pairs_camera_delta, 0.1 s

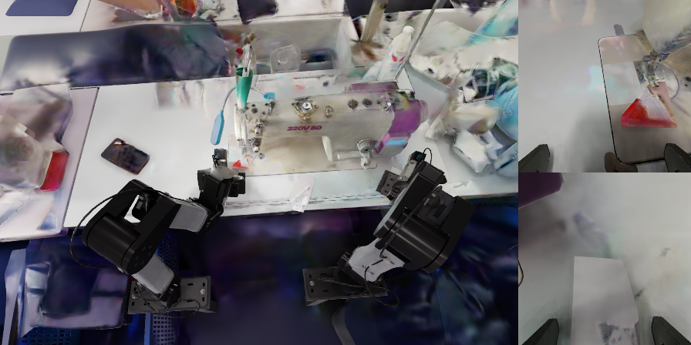R 427 35 892, 30 -18 94, 90 37 -21, 72. L -105 -1 901, 7 -48 87, 100 5 -5, 92. Camera 828, -2 -46 -89

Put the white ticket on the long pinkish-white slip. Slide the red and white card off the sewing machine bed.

R: position x=-4 y=+11 z=+9 rotation rx=-2.1 ry=-0.2 rz=+0.4 grip=-5 | L: position x=+0 y=-11 z=+10 rotation rx=-0.4 ry=+0.1 rz=+0.7
